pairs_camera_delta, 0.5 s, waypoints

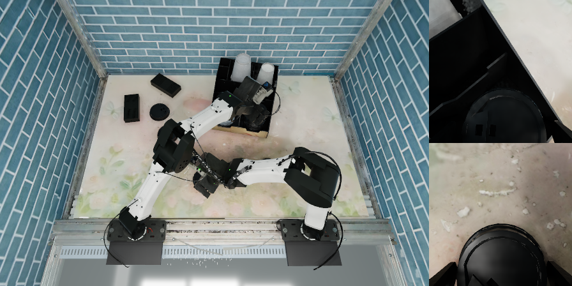R -38 138 969, -42 18 89, 53 -74 40, 90. L 172 -137 1009, 52 -3 85, 63 69 -36, 94. Camera 936, 1 -47 -88

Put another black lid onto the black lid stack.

R: position x=+0 y=+0 z=+0 rotation rx=+0.0 ry=+0.1 rz=+0.0 grip=-3 | L: position x=+2 y=-15 z=-19 rotation rx=+0.6 ry=+0.3 rz=-0.8 grip=+1
